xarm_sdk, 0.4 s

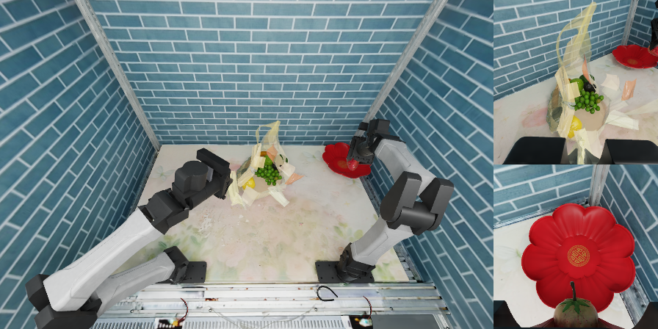R 415 -432 161, 58 -24 -78, -36 -93 2, 44. L 230 116 268, 76 -55 -36, -59 -81 -1, 6. Camera -125 66 787, 64 -1 -77, 0 -100 1
right.set_servo_cartesian([415.5, -431.9, 161.2, 178.5, -38.7, -20.0])
right.set_gripper_position(507)
left.set_servo_cartesian([230.0, 116.1, 268.5, -178.9, -69.1, -37.1])
left.set_gripper_position(73)

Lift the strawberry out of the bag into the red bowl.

right.set_servo_cartesian([472.2, -462.8, 132.7, 180.6, -42.7, -20.1])
right.set_gripper_position(270)
left.set_servo_cartesian([230.1, 116.0, 268.7, -178.9, -69.1, -37.1])
left.set_gripper_position(0)
